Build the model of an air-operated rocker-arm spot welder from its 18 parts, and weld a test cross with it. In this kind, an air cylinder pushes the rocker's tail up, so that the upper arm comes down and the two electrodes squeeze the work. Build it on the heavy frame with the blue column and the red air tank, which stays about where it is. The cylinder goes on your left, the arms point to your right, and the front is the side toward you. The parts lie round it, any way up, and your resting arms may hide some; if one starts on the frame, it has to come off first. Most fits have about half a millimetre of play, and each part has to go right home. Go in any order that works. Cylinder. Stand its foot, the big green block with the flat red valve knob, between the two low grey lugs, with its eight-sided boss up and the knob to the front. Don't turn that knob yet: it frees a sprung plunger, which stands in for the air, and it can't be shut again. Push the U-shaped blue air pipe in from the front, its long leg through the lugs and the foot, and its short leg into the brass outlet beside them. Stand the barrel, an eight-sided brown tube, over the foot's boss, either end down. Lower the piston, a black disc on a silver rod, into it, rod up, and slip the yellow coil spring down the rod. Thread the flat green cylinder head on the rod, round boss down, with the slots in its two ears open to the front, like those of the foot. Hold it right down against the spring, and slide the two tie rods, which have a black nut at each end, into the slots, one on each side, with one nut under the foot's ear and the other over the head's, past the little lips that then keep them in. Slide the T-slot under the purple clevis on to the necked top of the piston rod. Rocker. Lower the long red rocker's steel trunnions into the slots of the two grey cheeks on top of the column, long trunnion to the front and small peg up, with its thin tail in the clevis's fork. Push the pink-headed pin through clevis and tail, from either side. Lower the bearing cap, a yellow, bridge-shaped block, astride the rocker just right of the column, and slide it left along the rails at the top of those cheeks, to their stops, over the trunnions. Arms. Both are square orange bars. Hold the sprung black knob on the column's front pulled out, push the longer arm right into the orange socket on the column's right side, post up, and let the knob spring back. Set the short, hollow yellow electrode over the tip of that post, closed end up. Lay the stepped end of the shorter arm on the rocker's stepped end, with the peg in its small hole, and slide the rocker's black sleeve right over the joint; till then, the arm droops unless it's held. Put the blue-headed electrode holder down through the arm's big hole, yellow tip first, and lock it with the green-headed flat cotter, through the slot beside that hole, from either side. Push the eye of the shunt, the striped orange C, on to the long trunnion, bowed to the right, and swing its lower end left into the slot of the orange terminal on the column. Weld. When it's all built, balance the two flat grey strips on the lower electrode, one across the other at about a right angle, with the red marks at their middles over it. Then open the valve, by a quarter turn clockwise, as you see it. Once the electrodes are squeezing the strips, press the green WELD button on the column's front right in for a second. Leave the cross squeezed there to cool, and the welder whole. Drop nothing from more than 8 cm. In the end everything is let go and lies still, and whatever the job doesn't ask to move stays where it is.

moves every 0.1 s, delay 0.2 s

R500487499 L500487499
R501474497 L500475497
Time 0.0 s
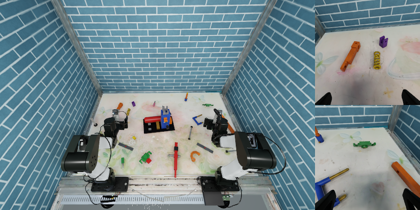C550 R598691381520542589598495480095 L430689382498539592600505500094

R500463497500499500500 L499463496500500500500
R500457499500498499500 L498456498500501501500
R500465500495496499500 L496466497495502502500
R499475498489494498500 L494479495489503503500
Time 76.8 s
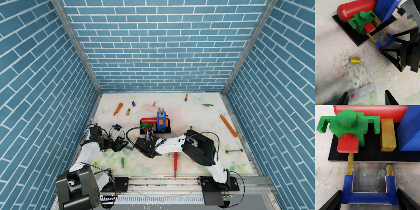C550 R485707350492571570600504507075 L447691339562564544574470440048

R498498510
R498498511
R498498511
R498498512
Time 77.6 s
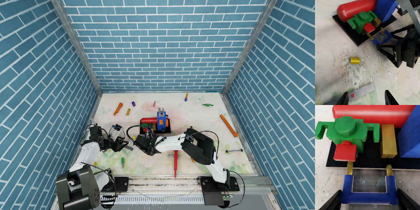C550 R485707353493572569600502508075 L447691339562564544574470440048

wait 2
R499500500500502500490
R497500500500504501490
R497500502500504501490
R499500505500503500490
R499500506
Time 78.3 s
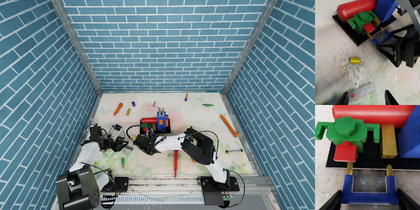C550 R485707353494572569600502507075 L447691339562564544574470440048

R498500507
R498500509
R498500512
R498500514
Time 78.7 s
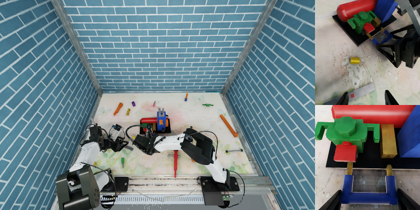C550 R485707353495572569600501507075 L447691339562564544574470440048

R498500516
R498499519
R500500500500500500490
R500500500
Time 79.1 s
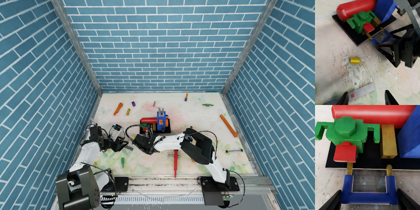C550 R485707353495572569600501506075 L447691339562564544574470440048

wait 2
R500501501501501501490
R499502503501502502490
R497502504501504502490
R494502504501505501490
R494499506500505501490
R495497508498503501490
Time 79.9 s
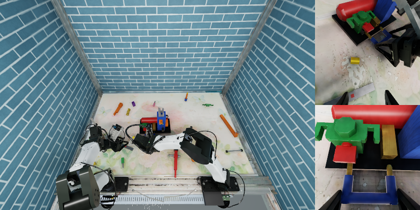C550 R484707354496572569600501505075 L447691339562564544574470440048

R496496509497502502490
R499495510496500502490
R501494511496498503490
R501494510497498503490
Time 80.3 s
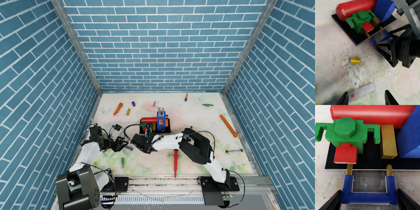C550 R484707354498573568600500503075 L447691339562564544574470440048

R503496511498497503490
R505497511500496503490
R505497511501497503490
R504499510502498502490
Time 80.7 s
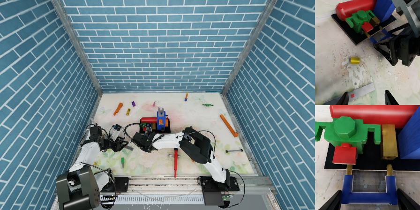C550 R484707355496574567600500505075 L447691339562564544574470440048

R503502507504499501490
R503501503504499500490
R501501501504501499490
R499502501503503498490
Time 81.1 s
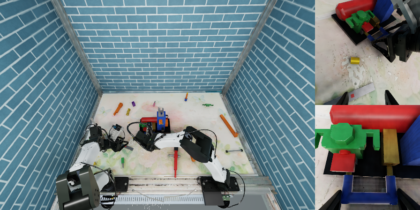C550 R484708357493573568600504507075 L447691339562564544574470440048

R497500502502504498490
R496498504501506498490
R497496505498505499490
R499494505497504500490
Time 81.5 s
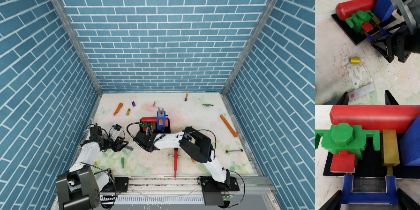C550 R484708358495572570600502504075 L447691339562564544574470440048

R499493504496502501490
R500493503496499501490
R502492503496497501490
R502493503497497501490
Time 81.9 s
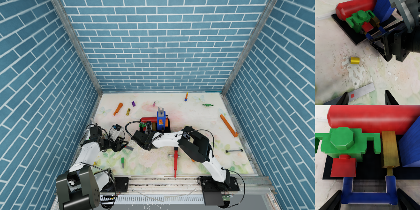C550 R484707358497573568600501503075 L447691339562564544574470440048

R503495504499497501490
R504497504501497501490
R502498503
R500498501501499501490
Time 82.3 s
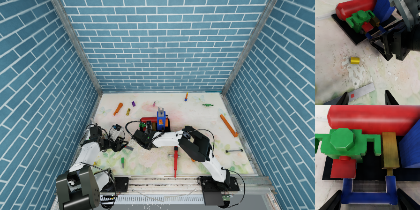C550 R484707359497573568600501504075 L447691339562564544574470440048

R499498500
R500498500
R500498500
R500498500
R500498500
R500498500
R500498500
R500498500
R500498500
R500498500
R500498500
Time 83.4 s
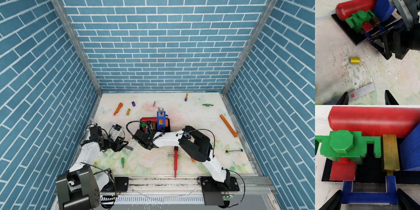C550 R484707360496573568600501505075 L447691339562564544574470440048

R500498500
R500498500
R499498500
R500498500
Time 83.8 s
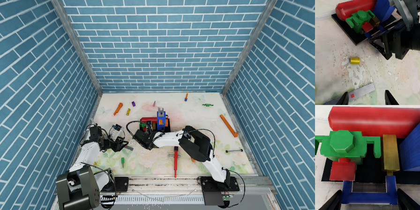C550 R484707360495573568600501506075 L447691339562564544574470440048

R500498500
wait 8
R500499501499501501490
R501499503499502502490
R501499504
R500498505
R500498507
R500498508
R500498509
R500498510
R500498511
R500498512
R500498514
R500498515
R499498516
R500500500500500500490
hold
hold
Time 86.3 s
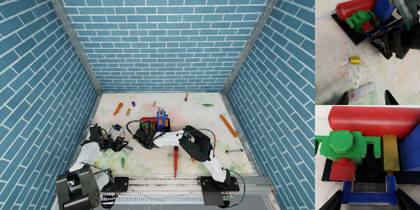C550 R484707360495573568600501506075 L447691339562564544574470440048

hold
R500501502501501501490
R498502503502502502490
R496502504502503502490
R494501504502505502490
R494499506501505502490
R495497508499505502490
R495496509499505502490
R498495510498503502490
R500494511499501502490
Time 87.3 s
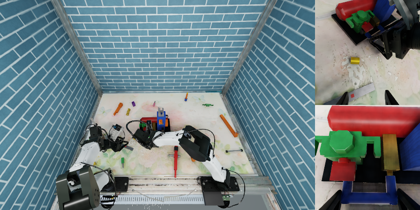C550 R484707360496574567600501505075 L447691339562564544574470440048

R502495511501499502490
R504497512502497502490
R503499511504498502490
R501502511505499502490
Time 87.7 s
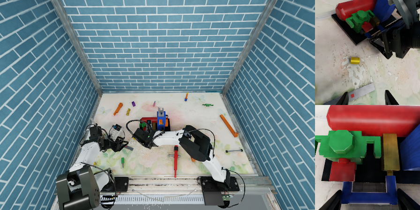C550 R484707360495575566600501506075 L447691339562564544574470440048

R499502511505500502490
R496503511505502502490
R500500500500500500490
hold
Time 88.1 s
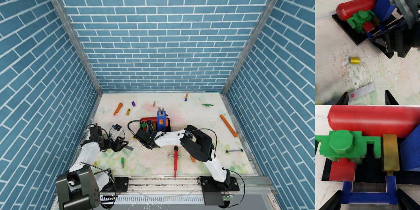C550 R485707360493574567600501508075 L447691339562564544574470440048

hold
hold
R500501500500500500520
R500500500500500500520
R500500500500500500518
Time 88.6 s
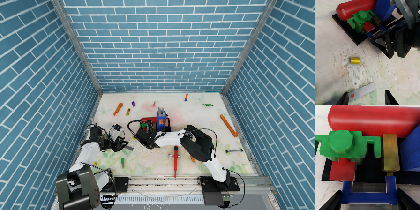C550 R485707360493574567600501508075 L447691339562564544574470440048

R503505498499499497500
R505509495498499495500
R505510495498499494500
R505508493498499495500
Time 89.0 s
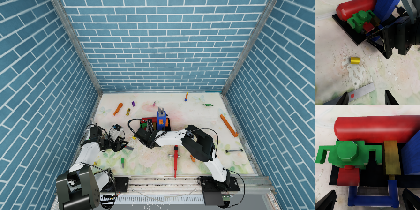C550 R484705361491572568600506507093 L447691339562564544574470440048

R504505491498499495500
R504502492499499496500
R504500492499499496500
R503492488
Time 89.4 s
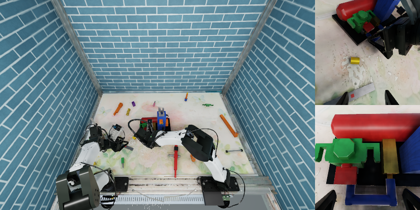C550 R485706360492573567600504507093 L447691339562564544574470440048

R503484483
R502477481
R503473481
R504480487
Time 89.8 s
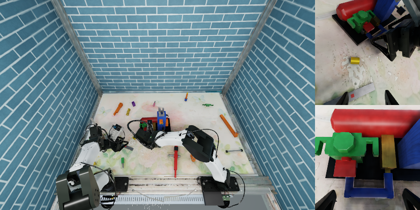C550 R485703357492574566600503508093 L447691339562564544574470440048

R505489493
R505495498
R504496499
R502495500
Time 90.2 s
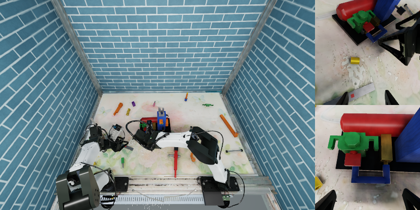C550 R485699354492575566600503509093 L447691339562564544574470440048

R502495500
R501495500
R500495501
R499495501
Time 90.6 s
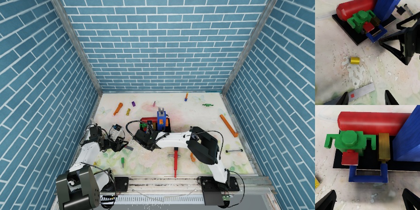C550 R486699354493575566600501508093 L447691339562564544574470440048

R498496501
R498497501
R499498500
hold
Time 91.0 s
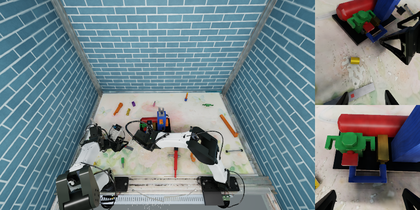C550 R486698354494574567600501508093 L447691339562564544574470440048

hold
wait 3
R503505500504503497460 L493497502495495504500
R506509499508506493460 L486494503489490508500
R504514497510505491460 L479483510488487511500
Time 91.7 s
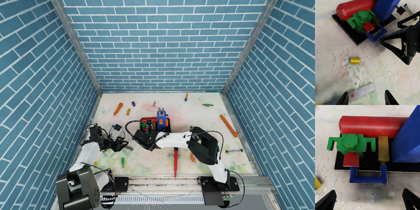C550 R486698354494573568600501507076 L447691339562565544574470440048

R502522495510504489460 L476474514490486512500
R503528496508503488460 L478474512491487512500
R502529497507502488474 L479473509492487511500
R499525498507501489492 L480472507492487511500
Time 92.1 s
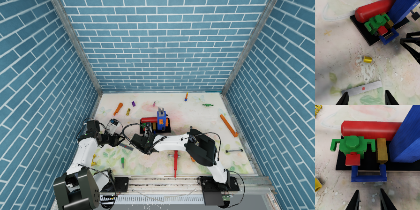C550 R485698352499567574600496505018 L440684344550573547583475451048

R497523499507500490500 L480470507494487510500
R499524502505500491500 L481468506495487510500
R502525506502500492500 L481468504495486510500
R502525510501501493500 L482468503496486510500
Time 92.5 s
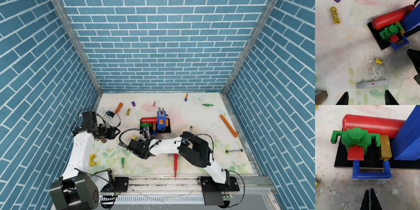C550 R483702351503562578599489504000 L434672348535579550591484462048

R502521510500501494500 L487480501496490507500
R502519507500500495500 L490483501498492505500
R505517505500500495500 L493485502500495504500
R506517505500500495500 L495480505502496504500
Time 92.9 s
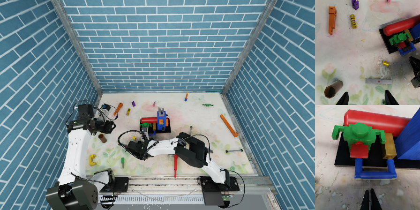C550 R482704351504561579599487504000 L430661350522582553596492472048

R506517505500500495500 L497484505503498503500
R506517505500500495500 L497486505502498503500
R506516504500501495500 L497488505502498502500
R505512502500500496500 L497486506503498503500
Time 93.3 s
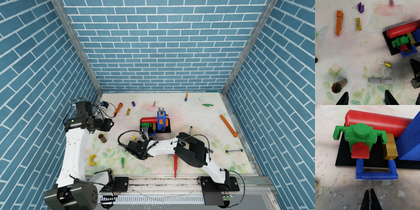C550 R481705352504561579599487505000 L428656351518581555597495475048

R503506500 L498487506503499502500
L498489505502499502500
L498489505502499502500
L498489506503499502500
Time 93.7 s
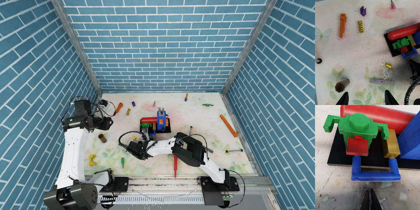C550 R483708352507561579598483505000 L428653351516580557597497476048

L499490506503499502500
L499493505
L499495505
L499496504
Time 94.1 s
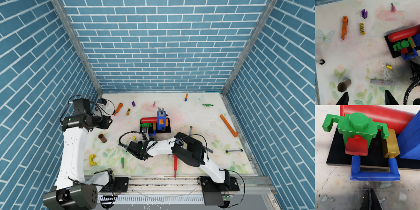C550 R483709352507561579598482505000 L427651352516580558597498477048

R500498500 L499496504
R499498500 L499496504
R499498500 L499496504
R499498500 L499497504
R499498500 L499498503
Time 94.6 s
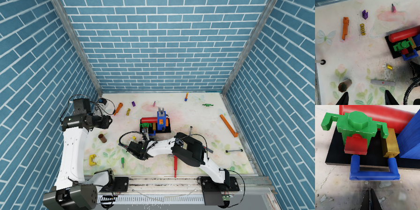C550 R483709352507561579598482505000 L427650352515579559597499477048

R499498500 L500499503
R499498500 L500499502
R499498500 L500499502
R499498500
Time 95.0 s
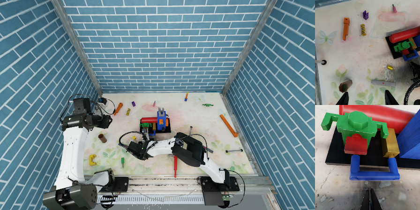C550 R483709352507561579598482505000 L427650352514579559597499478048

R499498500
R500498500
R500498500
R499498500
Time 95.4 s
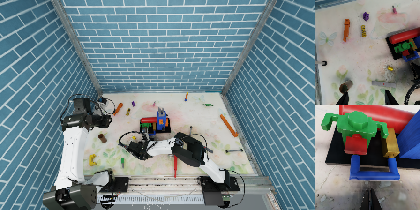C550 R483709352507561579598482505000 L427649353514579560597500477048

R500498500
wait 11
R500501502
R500501503500501500500
R500501504
R499501505
R499501506
R498501506
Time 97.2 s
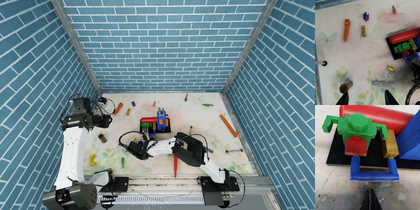C550 R483708353507561579598483504000 L427649353514579560597500477048

R497501506
R497501506
R496501507
R495501507
